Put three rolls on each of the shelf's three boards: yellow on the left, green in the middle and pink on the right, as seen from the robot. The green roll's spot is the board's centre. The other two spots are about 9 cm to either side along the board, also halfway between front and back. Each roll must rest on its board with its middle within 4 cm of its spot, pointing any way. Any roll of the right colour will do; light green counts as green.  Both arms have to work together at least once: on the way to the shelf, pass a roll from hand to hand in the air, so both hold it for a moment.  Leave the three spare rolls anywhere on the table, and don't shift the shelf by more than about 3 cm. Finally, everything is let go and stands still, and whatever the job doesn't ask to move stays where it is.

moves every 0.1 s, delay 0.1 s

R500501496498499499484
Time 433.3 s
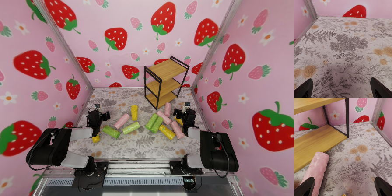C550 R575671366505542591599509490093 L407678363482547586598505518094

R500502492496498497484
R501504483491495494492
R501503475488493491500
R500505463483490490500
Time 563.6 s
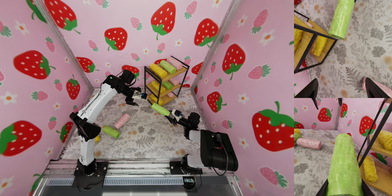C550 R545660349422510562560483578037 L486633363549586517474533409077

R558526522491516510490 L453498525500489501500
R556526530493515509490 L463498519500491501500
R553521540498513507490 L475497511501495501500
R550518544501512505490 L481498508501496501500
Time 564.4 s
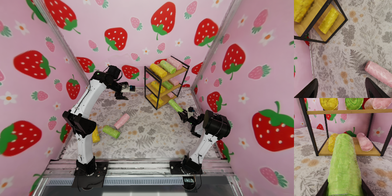C550 R575678369441510580581502559037 L470632373546585525488533407077

R512504511503503501490 L497500499
R508501505 L497500499
R505499502 L497500499
R505498501 L497500499
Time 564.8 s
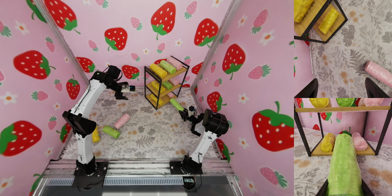C550 R577679372442509581582502558037 L470632373546585525488533407077

R504499501 L497500499
R504500501 L497500499
R504500501 L497500499
R504500501 L497500499
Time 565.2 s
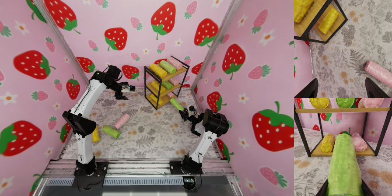C550 R578679372443509581582502557037 L470632373546585524487534407077

R504501501 L497500499
R504501501 L497500499
R504501501 L498500499
R504501501
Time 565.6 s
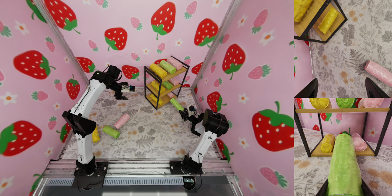C550 R578679372443509581582502557037 L469633373546585524487533407077

R504501500
R504500500
R502499500
hold
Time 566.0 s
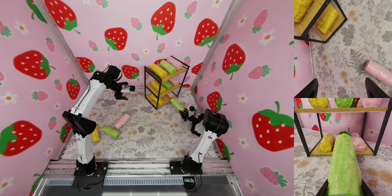C550 R578679372443508582582502557037 L469633373546586524487533407077

hold
hold
hold
L500498499
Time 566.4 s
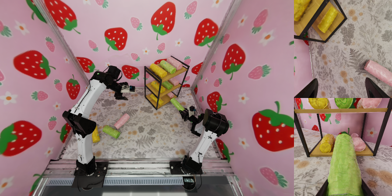C550 R578679372443508582582502557037 L469633373545586524487533406077

L500497499
L500497499
L500497499
R497500507499500500490 L500497499
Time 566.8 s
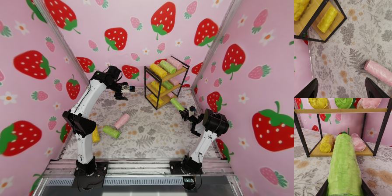C550 R578679372443508582582502557037 L469633373545586524487533406077

R493501514498500499490 L500497499
R483504529495501498490 L500497499
R473509539492501498490 L500497499
R464512548491501497490 L500497499
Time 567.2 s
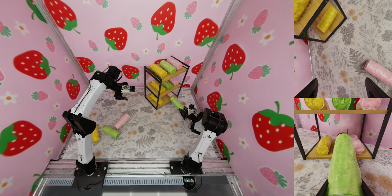C550 R575678379443509582582501557037 L469633373545586524487533406077

R463515552491503496490 L500497499
R465522552491504496490 L500497499
R467527550491504497490 L500498499
R472527543492503497490
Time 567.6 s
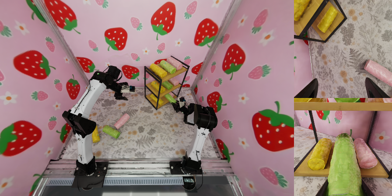C550 R561681397442514580581500559037 L469633373545586524487533407077

R477523537493503498490
R482518528495502498490
R485514522496502499490
R487513516497501499490
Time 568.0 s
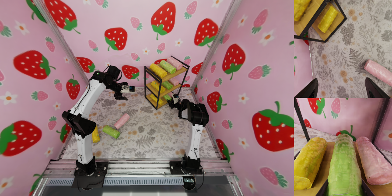C550 R555686407443517581582500557037 L469633372545586524487533406077

R488511513
R490508510
R491506508
R493504505498500500531
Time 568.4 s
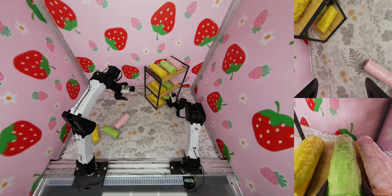C550 R553688411444518581582500557037 L469633372545586524487533406077

R494504503498500500531
R495504501498500500522
R495505500
R494506500
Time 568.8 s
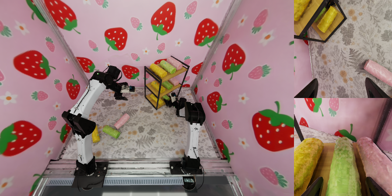C550 R553687412444518581582500557066 L469633372545586524487533407077

R495506500
R494506500
R494506500
R494506499
R495506499
R495506499
R495506499
R499505493
R504504486
R515499471494500497500
R524489460492500494500
R533466454492499492500
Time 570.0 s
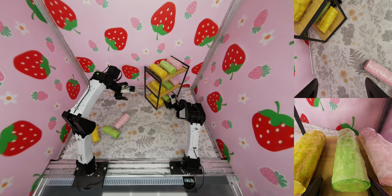C550 R555692404445525580583504556066 L469633373545586524487533407077

R536455451492498491500
R528456453494496493500
R520467454494495495500
R510484461493495498500
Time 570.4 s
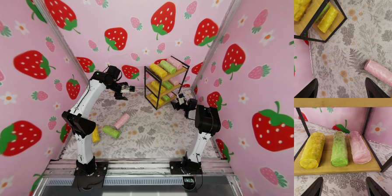C550 R569674393450531581585499553066 L469633373545586524487533407077

R504494466493495500500
R498498476495495500500
R495498483497495500500
R494496489499496500500
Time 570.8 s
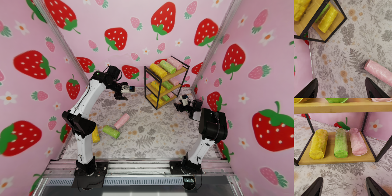C550 R571674387449536578584502554066 L469633373545586524487533407077

R495494491500496500500
R495493492501497500500
R495493492501497500500
R496493492501497500500
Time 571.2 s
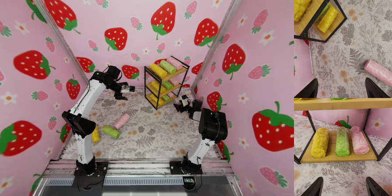C550 R571675386448536577583503555066 L469633373545586524487533407077

R496492493501497500500
R496492493501497500500
R496492493501497500500
R496492493501497500500
R496492493501497500500
R497493494
R498496495
R499499497
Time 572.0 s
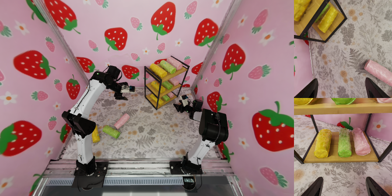C550 R570672385446535577582502557066 L469633373545586524487533407077

R499502498
hold
hold
hold
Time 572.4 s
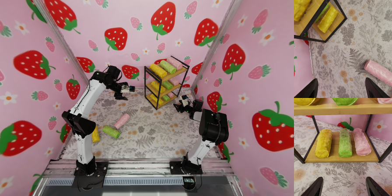C550 R570672385446535576582502557066 L469633373545586524487533407077

hold
hold
hold
hold
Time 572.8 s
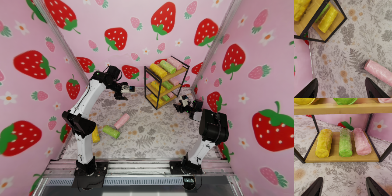C550 R569673384446535576582502557066 L469633373545586524487533407077

hold
hold
hold
hold
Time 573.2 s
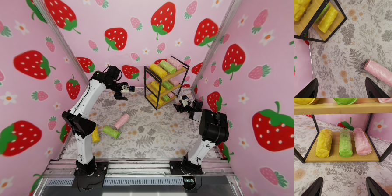C550 R569673384446535576582502557066 L469633373545586524487533407077

hold
hold
hold
hold
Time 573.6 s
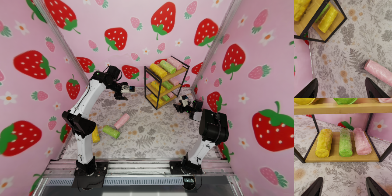C550 R569673384446536576582502557066 L469633373545586524487533407077

done
